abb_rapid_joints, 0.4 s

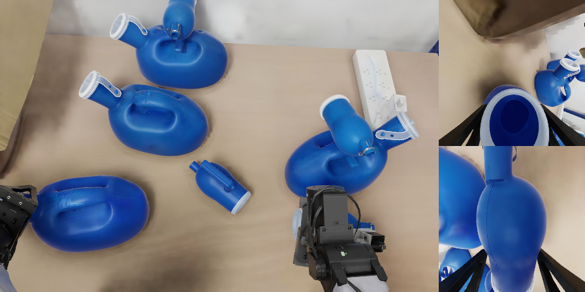R joints 5 51 28 -38 10 99, 221 -200 68, 50 -12 -86, -86 6 -50, 79. L joints 55 63 37 -34 38 -17, 223 346 112, 72 -4 -69, 60 -46 65, 79. Camera -16 14 853, 46 -3 -89, 2 -100 5
T_ROB_R: MoveAbsJ [5.3,50.5,28.0,-37.6,10.0,98.7], vmax, fine, tool0;
T_ROB_R: g_MoveTo 79.1;
T_ROB_L: MoveAbsJ [55.0,62.6,36.9,-34.3,38.3,-16.7], vmax, fine, tool0;
T_ROB_L: g_MoveTo 79.4;

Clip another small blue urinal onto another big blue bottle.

T_ROB_R: MoveAbsJ [5.3,50.7,27.9,-37.6,10.0,98.7], vmax, fine, tool0;
T_ROB_R: g_MoveTo 21.3;
T_ROB_L: MoveAbsJ [54.9,62.5,36.8,-34.3,38.3,-16.8], vmax, fine, tool0;
T_ROB_L: g_MoveTo 20.4;
